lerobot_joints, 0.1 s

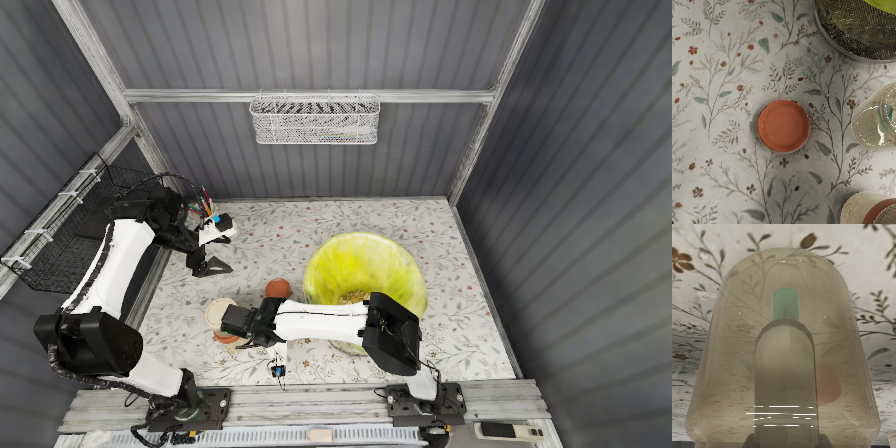R joints 75 114 90 -56 26 -113, 176 77 106, 46 4 -89, -10 99 0, 25. L joints 1 89 93 -82 39 73, 303 210 258, 15 -63 -77, -97 -25 1, 94. Camera -130 -71 883, 65 -1 -76, -2 -100 0
{"right_j1.pos": 74.9, "right_j2.pos": 113.6, "right_j3.pos": 90.1, "right_j4.pos": -56.4, "right_j5.pos": 26.5, "right_j6.pos": -112.9, "right_grip.pos": 26, "left_j1.pos": 1.3, "left_j2.pos": 89.3, "left_j3.pos": 92.7, "left_j4.pos": -82.1, "left_j5.pos": 38.8, "left_j6.pos": 73.4, "left_grip.pos": 100}

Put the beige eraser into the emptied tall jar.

{"right_j1.pos": 74.8, "right_j2.pos": 113.8, "right_j3.pos": 90.3, "right_j4.pos": -56.4, "right_j5.pos": 26.6, "right_j6.pos": -113.0, "right_grip.pos": 14, "left_j1.pos": 1.3, "left_j2.pos": 89.3, "left_j3.pos": 92.7, "left_j4.pos": -82.1, "left_j5.pos": 38.8, "left_j6.pos": 73.4, "left_grip.pos": 100}
